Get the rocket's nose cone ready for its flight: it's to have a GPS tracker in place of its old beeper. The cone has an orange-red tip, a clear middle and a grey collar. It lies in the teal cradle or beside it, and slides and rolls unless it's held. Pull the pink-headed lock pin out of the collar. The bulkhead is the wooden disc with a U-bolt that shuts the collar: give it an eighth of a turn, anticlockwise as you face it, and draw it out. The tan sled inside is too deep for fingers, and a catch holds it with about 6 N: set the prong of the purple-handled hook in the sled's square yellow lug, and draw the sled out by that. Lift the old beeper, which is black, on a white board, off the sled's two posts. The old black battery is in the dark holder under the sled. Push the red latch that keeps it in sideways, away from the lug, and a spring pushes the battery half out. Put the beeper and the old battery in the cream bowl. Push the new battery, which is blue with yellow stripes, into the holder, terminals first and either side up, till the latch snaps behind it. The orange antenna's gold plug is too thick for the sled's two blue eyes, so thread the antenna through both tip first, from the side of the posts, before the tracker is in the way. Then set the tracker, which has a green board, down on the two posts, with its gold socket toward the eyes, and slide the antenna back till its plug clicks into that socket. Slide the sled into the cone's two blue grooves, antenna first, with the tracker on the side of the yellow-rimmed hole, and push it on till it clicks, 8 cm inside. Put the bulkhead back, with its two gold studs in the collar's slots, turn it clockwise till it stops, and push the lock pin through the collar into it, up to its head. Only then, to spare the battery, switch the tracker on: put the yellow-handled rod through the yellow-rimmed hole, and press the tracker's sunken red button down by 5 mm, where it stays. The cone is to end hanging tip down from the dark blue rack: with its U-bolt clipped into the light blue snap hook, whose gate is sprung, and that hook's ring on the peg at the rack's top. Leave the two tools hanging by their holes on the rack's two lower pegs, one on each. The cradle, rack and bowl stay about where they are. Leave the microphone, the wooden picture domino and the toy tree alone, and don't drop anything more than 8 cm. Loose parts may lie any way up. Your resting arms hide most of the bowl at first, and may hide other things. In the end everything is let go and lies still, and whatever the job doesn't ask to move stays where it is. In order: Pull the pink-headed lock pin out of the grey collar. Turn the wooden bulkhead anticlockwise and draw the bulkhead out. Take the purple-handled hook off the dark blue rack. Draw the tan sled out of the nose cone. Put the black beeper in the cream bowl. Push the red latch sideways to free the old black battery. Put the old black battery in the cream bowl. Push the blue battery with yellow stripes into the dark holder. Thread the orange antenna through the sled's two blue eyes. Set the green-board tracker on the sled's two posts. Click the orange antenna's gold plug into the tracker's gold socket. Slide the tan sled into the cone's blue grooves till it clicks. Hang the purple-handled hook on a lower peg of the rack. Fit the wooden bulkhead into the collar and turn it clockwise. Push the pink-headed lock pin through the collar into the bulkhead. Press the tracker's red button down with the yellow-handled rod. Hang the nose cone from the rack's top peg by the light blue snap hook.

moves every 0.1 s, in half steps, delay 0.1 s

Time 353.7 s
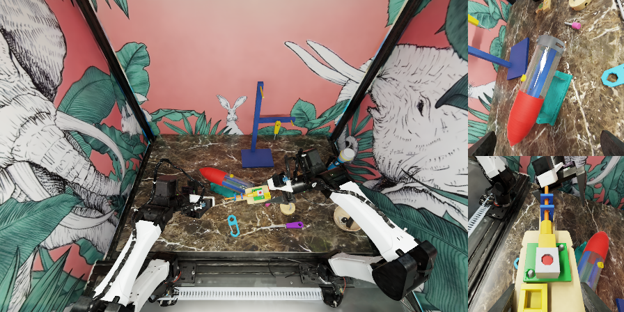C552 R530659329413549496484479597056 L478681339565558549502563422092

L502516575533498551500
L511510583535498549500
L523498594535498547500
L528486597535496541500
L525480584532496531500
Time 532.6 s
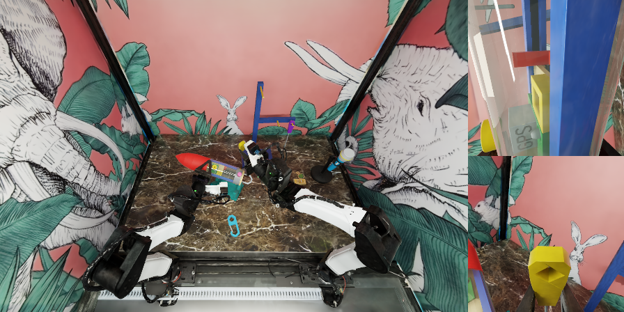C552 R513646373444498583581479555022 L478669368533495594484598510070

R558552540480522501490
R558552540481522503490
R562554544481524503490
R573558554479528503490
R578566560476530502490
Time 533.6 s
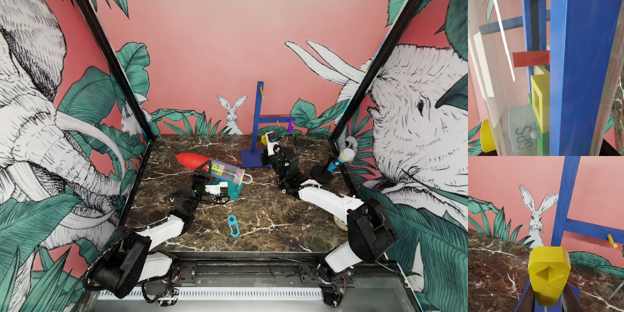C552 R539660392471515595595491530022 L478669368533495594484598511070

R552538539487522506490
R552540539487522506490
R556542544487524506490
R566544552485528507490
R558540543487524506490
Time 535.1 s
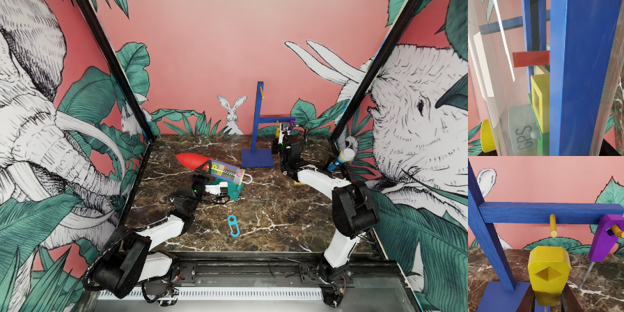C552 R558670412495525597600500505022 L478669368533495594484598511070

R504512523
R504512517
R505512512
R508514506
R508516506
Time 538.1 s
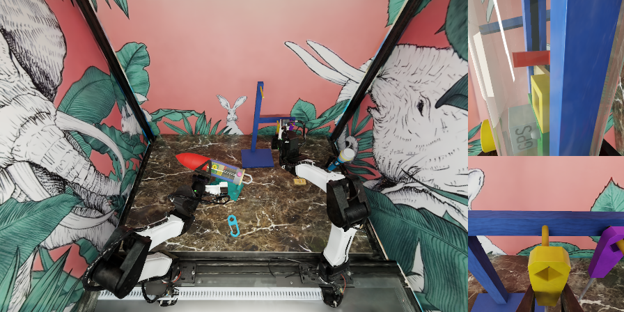C552 R559671419498526597600499503022 L478669368533495594484598511070

hold
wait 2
R498502504
R494506508499496498490
R495506515
R496504517
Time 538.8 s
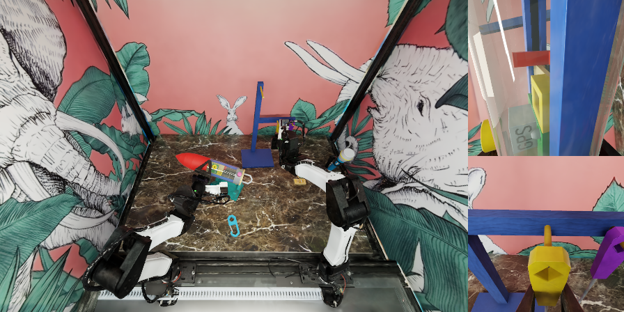C552 R559671420497526597600498504022 L478669368533495594484598511070

R500502518
R500506518
R500506513
R499504514
R499504514
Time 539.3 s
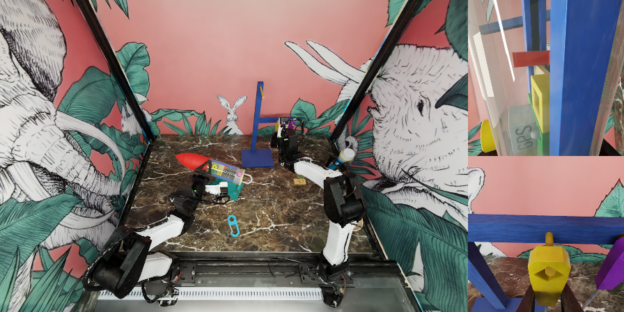C552 R558672423496526597600498505022 L478669368533495594484598511070

R497506515
R500506516
R502502517
R502502517
R502504511501502502490
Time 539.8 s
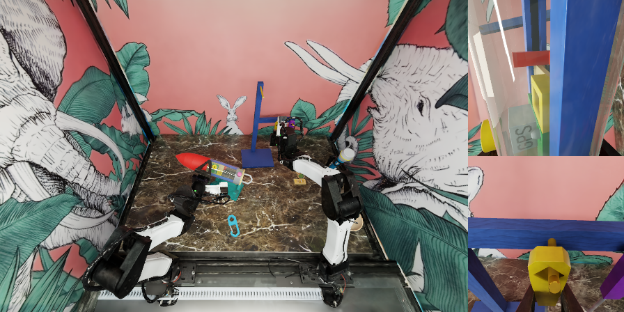C552 R558672426495526596600498505022 L478669368533495594484598511070

R502508506
R503508503
R503506503
R503506503
R501506502
R501506502
R501506502
R500506500
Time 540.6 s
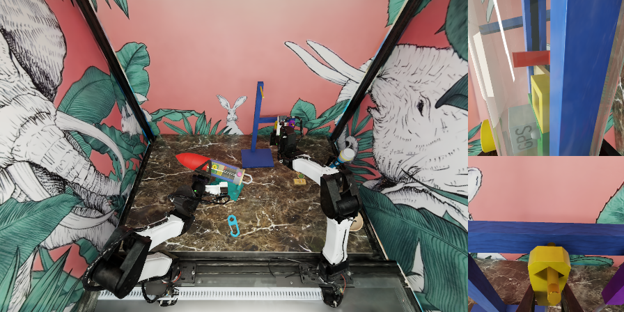C552 R558672427496525597600498505022 L478669368533495594484598511070

R500506500
R499506498
R499506498
R500506497
R500506497
R500506497
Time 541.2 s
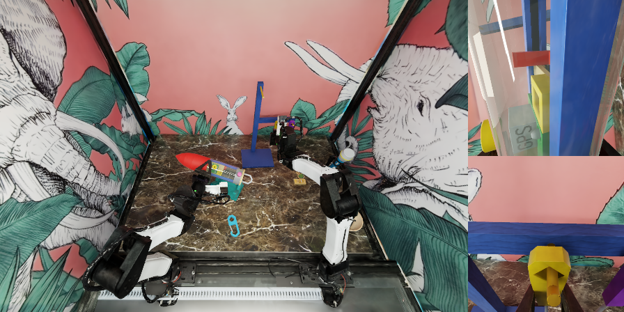C552 R558672427496525597600499505022 L478669368533495594484598511070

R500506497
R499506498
R499504498
R502504499
R502504499
R502504499
R500504500
R502504499
R500504500
R500504500
R499504498
R500504500
R502504499499500498526
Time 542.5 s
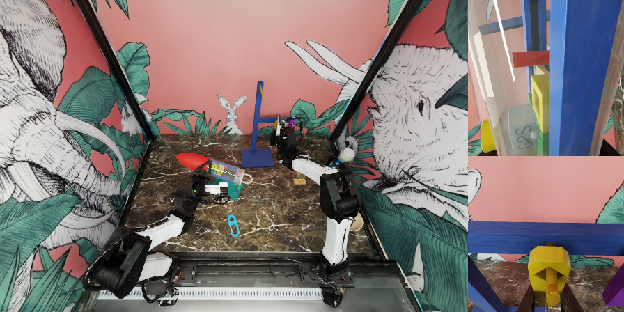C552 R558673427496525597600499505022 L478669368533495594484598511070

R502502499499500498526
R500500500500500500522
R498494501
R498490501
R498490501
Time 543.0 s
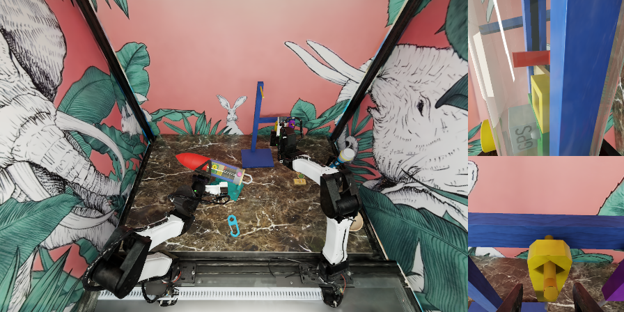C552 R559674427496527596600498505046 L478669368533495594484598511070

R500490503
R500490503
R500490503
R498492501
R500494500
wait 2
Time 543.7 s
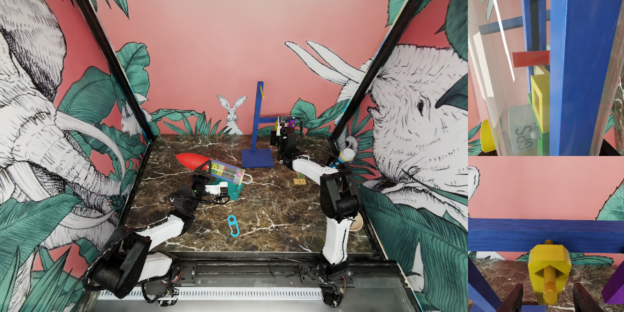C552 R558673427496525597600499505046 L478669368533495594484598511070

hold
R502494472501502502500
R504492441503504503500
R504484444
R499460438504502505520 L498496504
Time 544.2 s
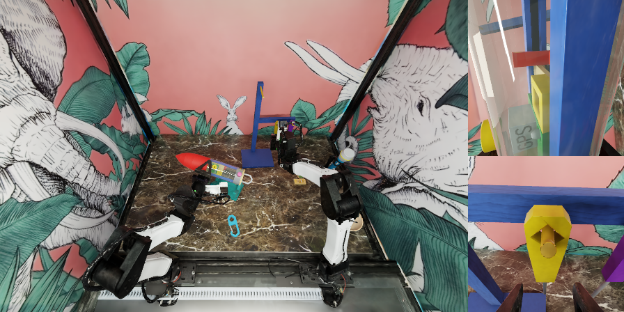C552 R559680422497530595600498504046 L478669368533495594484598511070

R495446433505500506520 L498494507
R498464418500498506511 L498492510503500500490
R485478412488492508500 L493488517
R474490414477488510500 L490486522504498499490
R471496430475486511500 L489478520506498498490
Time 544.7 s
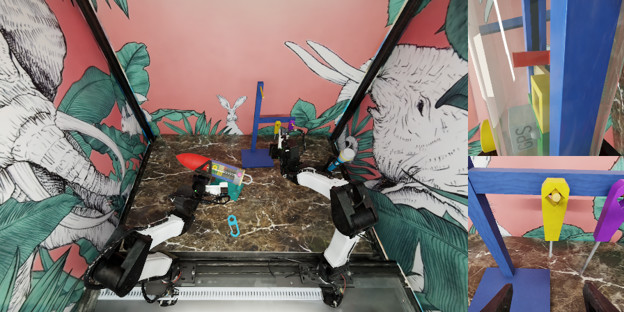C552 R558678408494533594600500507065 L478670369533496594484598509070

R465506422469484511500 L484472524507496496490
R461520415462482509500 L484464524509498495490
R465522419464482507500 L484466524509498495490
R462512414461482507500 L483468526509498495490
R461508409460482508500 L482470528507498496490
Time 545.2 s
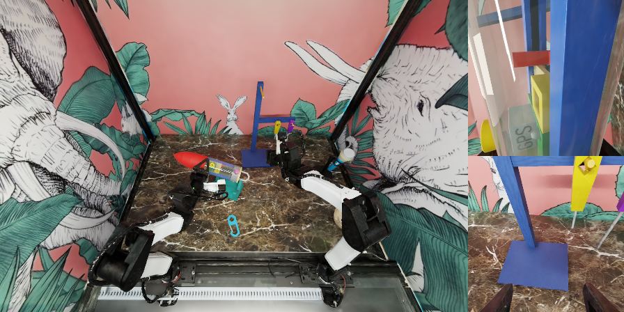C552 R551679396483547586598507516065 L475670372530497595483598508070

R468502420466486506500 L487470525507498496490
R466500418466488506500 L484468524507496496490
R465498417466488503500 L484470524507498496490
R469494421467490502500 L484474524507498496490
R467496415466490500500 L481474527507496496490
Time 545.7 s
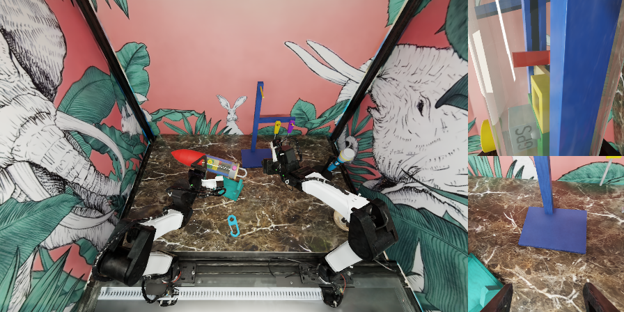C552 R544683382475564572597512522065 L472670375528496596483598509070

R468498411463492500500 L481474527507496496490
R472500413465494499500 L483470526507496496490
R470504410462496496500 L481468527509496495490
R471508409462496493500 L481468527509496495490
R470510410461496491500 L481470527507498496490
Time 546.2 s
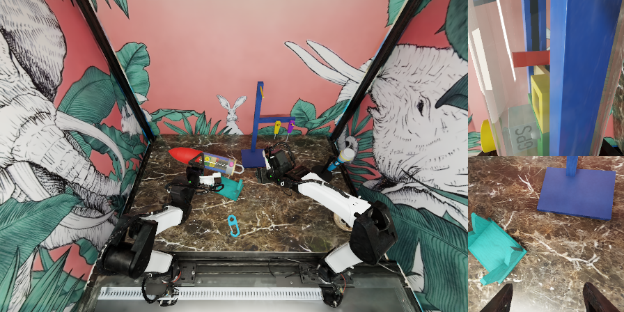C552 R536686368472578556596516525065 L469670379524497597483598508070

R470518407461498489500 L480470525507496496490
R470526407460500484500 L480470525507496496490
R470528407460500481500 L481474527506496498490
R471524409462502480500 L481476527506496498490
R472520413465504480500 L478476527506496498490
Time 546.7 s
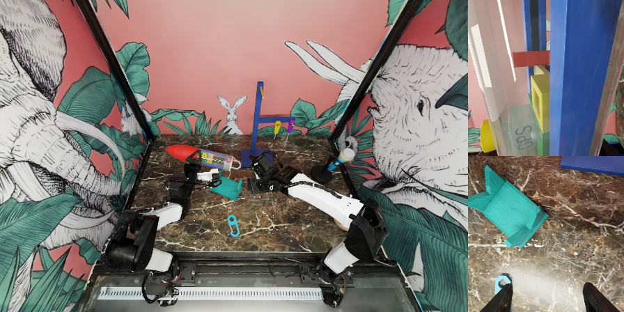C552 R526690353475589538595515526065 L465669383521496598483598508070

R471520411466504479500 L480476525506498498490
R468520414468506478500 L480476525506498498490
R467520415469506476500 L481476524506498498490
R466520418472506477500 L484476524506498498490
R486512438477506480500 L487478519
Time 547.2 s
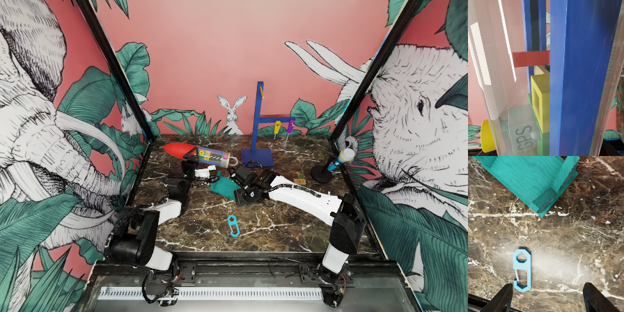C552 R514695339484596522596510526065 L462669386519496598483598507070

R486512441477506480500 L487478519505498496490
R479514442479506479500 L487478519
R469516440479506479500 L486476520506498498490
R484512445483504483500 L486478517
R499516456486504483500 L489480515
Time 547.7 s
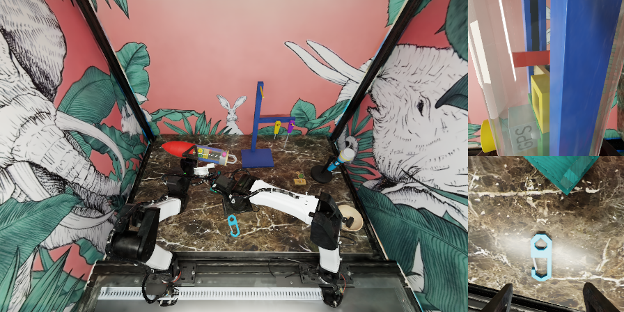C552 R504700330491599513597505524065 L460668389518496598483598507070

R505514469488504486500 L490480513504498499490
R499518477490504488500 L492480512
R502516477490504488500 L492478512
R506514479494502490500 L491482511
R510510487495500491500 L491482511
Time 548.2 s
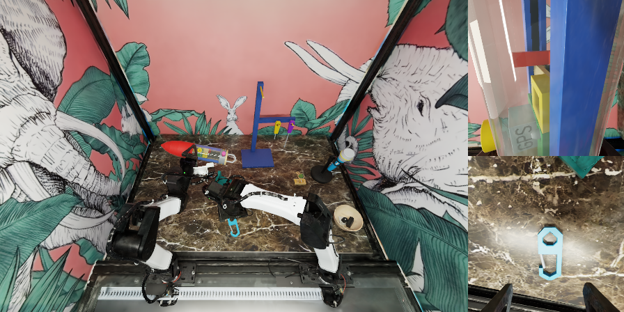C552 R501704326496600508597502523065 L460668389517496598483598507070

R513510491496500493500 L491484508
R513514494496500493500 L491484508503498500490
R516520494496500493500 L494486505
R519524494496498490500 L495488504
R522522495496498490500 L495488504
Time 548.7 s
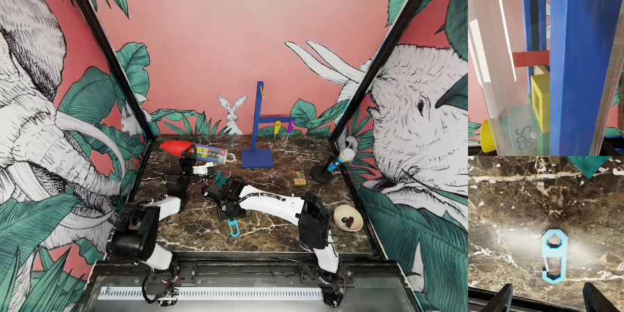C552 R500706326494599509597504523065 L459668390517495599483598507070

R519514494496498490500 L495488504
R520508493496498490500 L495488504
R520504493496498490500 L495490504
R520504493496498490500 L497494503
R522504492496498490500
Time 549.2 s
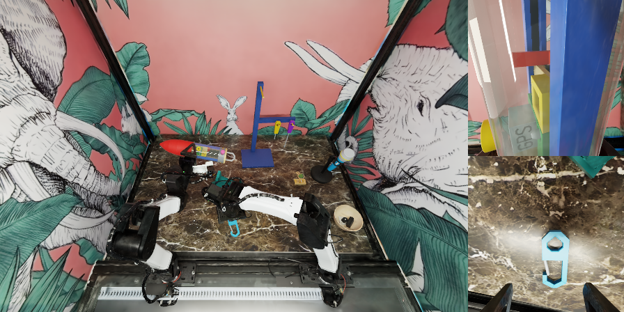C552 R500708326494599509597504523065 L459667390516494599483598508070

R522504492496498490500
R519504491496500490500
R515504495496500493500
R509502498
hold
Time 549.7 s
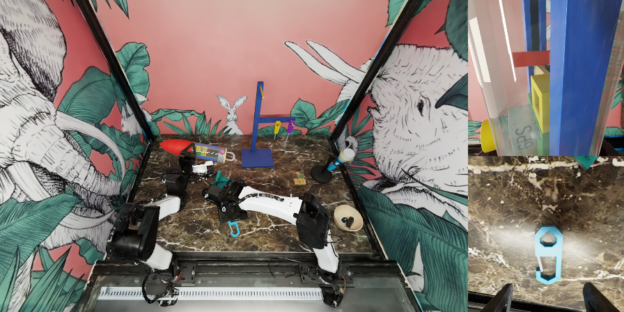C552 R502709325498600507597500523065 L458667390516494599483598508070

R498496501
R497496503
R495496504
R495496504
R497496503
R497496503
R497496503
R497496503
R498496501
R498496501
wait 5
R498522504501498502500
R497544508
R499546508
R502554506502498499500
R500556506
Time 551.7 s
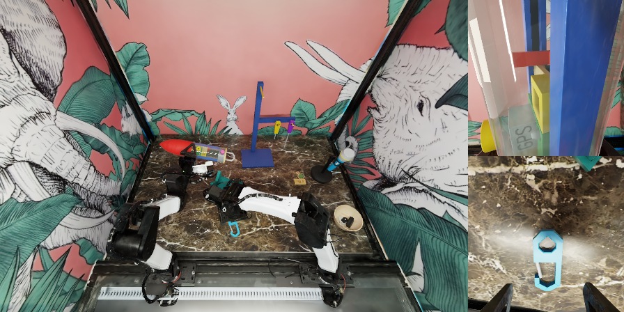C552 R502711326498600507597501524065 L458667390516495599483598508070

R500554503
R500552503
R501548504
R503544503502498499500
R503542503
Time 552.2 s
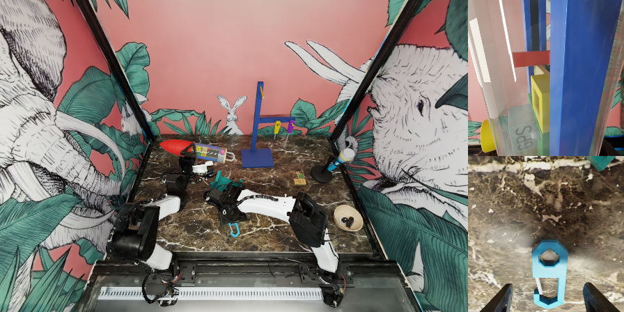C552 R502718327497600508597501524065 L458667390516495599483598508070

R504540502
R504538502
R507536499
R509534498500502497500
R507530496
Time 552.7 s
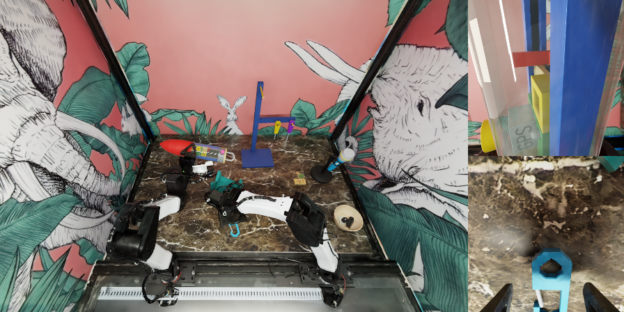C552 R501721327496600508597502525065 L458667390516495599483598508070

R507526496
R506524498
R507522496
R509522498
R510524496
